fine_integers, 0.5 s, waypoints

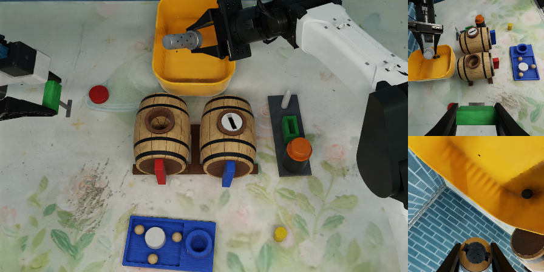R 522 22 131, 18 83 -52, -77 -21 -60, 35. L 326 217 247, 12 -74 -66, -97 5 -23, 44. Camera 11 4 730, 46 0 -89, 0 -100 0
52150,2170,13094,-18768,10270,3448,3490,32585,21656,24658,16366,-19201,9796,4366

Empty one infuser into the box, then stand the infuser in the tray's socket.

52397,2216,12908,-18629,10209,3662,0,32581,21656,24647,16388,-19191,9800,0
